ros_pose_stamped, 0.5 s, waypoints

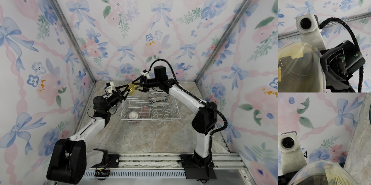R 402 101 305, 4 97 -25, 15 -26 -95, 69. L 357 148 326, 64 -74 21, -27 3 96, 63. Camera -49 75 796, 62 0 -78, 0 -100 0
right_pose: {position: {x: 0.4024, y: 0.1006, z: 0.3051}, orientation: {x: -0.790, y: -0.050, z: -0.061, w: 0.608}}
right_gripper: {position: 0.0694}
left_pose: {position: {x: 0.3565, y: 0.1480, z: 0.3258}, orientation: {x: 0.608, y: 0.163, z: 0.337, w: 0.700}}
left_gripper: {position: 0.0632}

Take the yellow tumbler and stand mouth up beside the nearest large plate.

right_pose: {position: {x: 0.4016, y: 0.1004, z: 0.3070}, orientation: {x: -0.789, y: -0.054, z: -0.055, w: 0.610}}
right_gripper: {position: 0.0288}
left_pose: {position: {x: 0.3569, y: 0.1474, z: 0.3259}, orientation: {x: 0.608, y: 0.163, z: 0.338, w: 0.700}}
left_gripper: {position: 0.0000}
